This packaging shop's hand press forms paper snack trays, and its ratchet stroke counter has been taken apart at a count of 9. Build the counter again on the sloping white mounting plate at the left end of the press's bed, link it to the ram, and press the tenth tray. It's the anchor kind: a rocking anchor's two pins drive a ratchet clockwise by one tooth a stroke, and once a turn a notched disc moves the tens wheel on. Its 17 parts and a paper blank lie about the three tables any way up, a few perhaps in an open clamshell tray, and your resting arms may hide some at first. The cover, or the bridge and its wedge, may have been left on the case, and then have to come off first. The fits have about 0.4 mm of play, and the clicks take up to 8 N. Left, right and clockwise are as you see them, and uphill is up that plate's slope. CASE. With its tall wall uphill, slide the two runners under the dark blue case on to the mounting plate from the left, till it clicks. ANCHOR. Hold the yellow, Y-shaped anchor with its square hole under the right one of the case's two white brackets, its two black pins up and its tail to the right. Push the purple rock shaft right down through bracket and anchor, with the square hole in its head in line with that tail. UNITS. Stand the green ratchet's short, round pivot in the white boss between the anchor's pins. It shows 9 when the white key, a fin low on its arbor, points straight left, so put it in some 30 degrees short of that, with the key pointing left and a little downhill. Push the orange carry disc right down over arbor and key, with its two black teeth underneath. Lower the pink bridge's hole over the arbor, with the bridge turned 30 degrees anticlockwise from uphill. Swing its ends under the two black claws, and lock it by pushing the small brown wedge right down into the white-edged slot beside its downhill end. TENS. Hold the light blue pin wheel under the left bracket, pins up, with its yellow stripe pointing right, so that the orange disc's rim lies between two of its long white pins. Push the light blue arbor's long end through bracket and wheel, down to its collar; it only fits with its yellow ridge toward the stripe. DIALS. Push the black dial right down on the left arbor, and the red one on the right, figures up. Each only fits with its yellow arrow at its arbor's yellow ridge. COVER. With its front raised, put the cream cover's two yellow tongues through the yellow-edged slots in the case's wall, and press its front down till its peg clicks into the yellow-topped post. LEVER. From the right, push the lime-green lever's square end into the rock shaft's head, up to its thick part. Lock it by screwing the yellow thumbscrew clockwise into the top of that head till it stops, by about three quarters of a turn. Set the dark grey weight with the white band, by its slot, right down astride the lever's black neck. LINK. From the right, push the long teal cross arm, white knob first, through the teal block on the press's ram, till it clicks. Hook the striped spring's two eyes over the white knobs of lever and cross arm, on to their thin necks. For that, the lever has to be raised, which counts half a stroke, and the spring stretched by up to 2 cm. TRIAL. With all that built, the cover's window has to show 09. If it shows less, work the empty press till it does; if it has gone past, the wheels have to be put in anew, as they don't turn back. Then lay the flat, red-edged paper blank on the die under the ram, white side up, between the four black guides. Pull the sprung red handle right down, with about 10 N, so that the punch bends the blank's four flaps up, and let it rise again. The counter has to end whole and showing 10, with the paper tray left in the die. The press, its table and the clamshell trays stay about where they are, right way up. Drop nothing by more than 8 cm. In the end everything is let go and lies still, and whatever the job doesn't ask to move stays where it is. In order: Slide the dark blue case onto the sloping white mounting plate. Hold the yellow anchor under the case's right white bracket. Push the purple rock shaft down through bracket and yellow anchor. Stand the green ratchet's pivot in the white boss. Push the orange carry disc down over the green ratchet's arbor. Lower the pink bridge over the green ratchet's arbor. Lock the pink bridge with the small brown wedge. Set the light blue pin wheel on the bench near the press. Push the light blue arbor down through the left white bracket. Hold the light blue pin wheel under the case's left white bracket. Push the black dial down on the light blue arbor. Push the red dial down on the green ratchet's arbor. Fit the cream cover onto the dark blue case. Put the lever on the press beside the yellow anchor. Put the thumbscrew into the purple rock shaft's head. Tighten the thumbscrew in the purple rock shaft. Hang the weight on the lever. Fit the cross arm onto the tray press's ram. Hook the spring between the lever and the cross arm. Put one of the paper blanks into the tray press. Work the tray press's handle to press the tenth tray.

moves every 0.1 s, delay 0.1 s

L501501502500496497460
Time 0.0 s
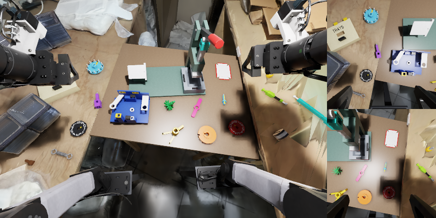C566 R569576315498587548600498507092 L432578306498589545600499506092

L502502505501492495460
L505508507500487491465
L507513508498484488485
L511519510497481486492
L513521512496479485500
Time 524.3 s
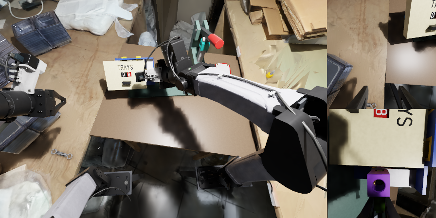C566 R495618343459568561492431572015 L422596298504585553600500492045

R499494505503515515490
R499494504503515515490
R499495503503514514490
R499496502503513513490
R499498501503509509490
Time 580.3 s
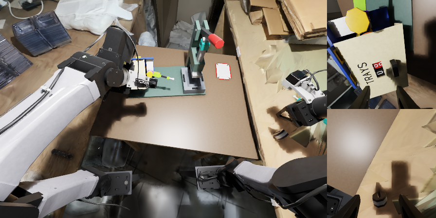C566 R606608294498596529589489543059 L466607328491581558484557419040

R509510472487493501500 L476492488495481479500
R507509473488493502500 L478493487495481479500
R505508473489493502500 L479494486495481479500
R503507474489494503500 L481493485496481479500
R502506475489494503500 L482492484496481479500
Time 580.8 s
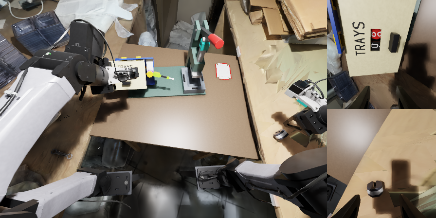C566 R612611288498598521586491550059 L452606325491584553518554418040

R501506477490495504500 L484491483497481479500
R500506477490496504500 L485492482497481478500
R498505478491496504500 L487491482497481478500
R497504479491497504500 L487491481498481478500
R496504481492497504500 L489491481498481478500
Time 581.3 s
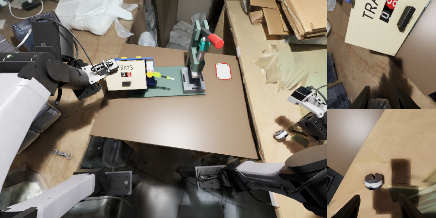C566 R616613284497599516584493554059 L440604319493587549550546426040

R495503482492498505500 L491490481499481478500
R495503485493499505500 L493490481499482478500
R495502488494500504500 L494490481499482479500
R494501489495500504500 L495490482500482479500
R493501489495500504500 L496489482500482479500
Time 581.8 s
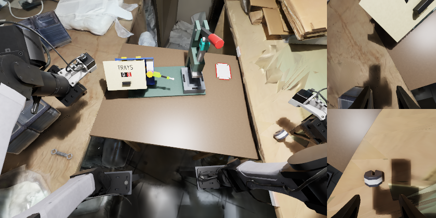C566 R617614282497599515583495555059 L431602311497588548575533444040

R493501489495500504500 L497489483501483480500
R493501489495500504500 L499489483502483480500
R493501489495500504500 L501488485502484481500
R493501490495500503500 L502489485502485481500
R494501493496500503500 L503490486502487482500
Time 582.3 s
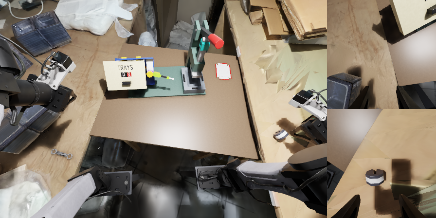C566 R617614281496599513583496555059 L425600305499587549591520465040

R496500495497500502500 L503490488502487483500
R498500497 L505489489503489484500
L506490491503490485500
L508491494503494488500
L508491496503495489500
